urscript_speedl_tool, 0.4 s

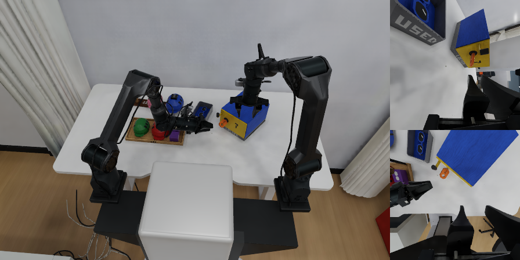R 205 769 776, -1 100 3, 100 1 -9, 50. L 62 896 824, 89 39 22, 43 -88 -21, 22. Camera 983, 0 74 67, 100 0 0

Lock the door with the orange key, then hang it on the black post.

speedl(in_tool([-0.034, 0.039, -0.014, 0.00, 0.01, -0.06]), a=5) # right
rq_move(127) # right
speedl(in_tool([0.006, 0.002, 0.041, -0.07, 0.00, 0.08]), a=5) # left
rq_move(200) # left
